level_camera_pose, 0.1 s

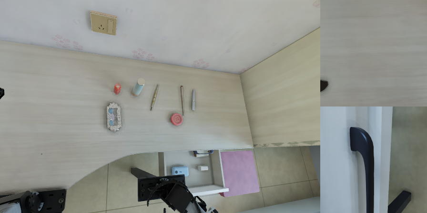R 541 964 -277, 15 79 59, 4 59 -80, 81. L -267 395 121, 0 88 47, 100 -1 1, 93. Camera 705, 30 91 29, 95 -32 0
R635741181515579559504559420081 L433599280500588547600499501093

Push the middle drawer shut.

R635741201512573568502568427082
